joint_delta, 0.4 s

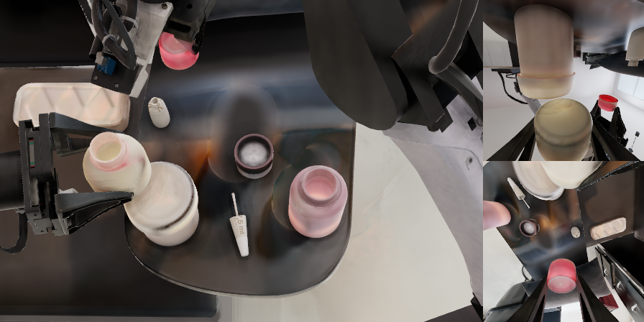R joints 27 133 121 -80 1 -112, 399 -29 769, -2 -2 -100, 66 75 -2, 39. L joints 2 132 70 -67 77 -51, 297 71 730, -12 -98 -18, 99 -12 -2, 64. Camera -5 9 1328, 40 -9 -91, -32 -95 -5

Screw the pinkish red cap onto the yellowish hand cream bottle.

R644446578389499463497 L500500500500500500460
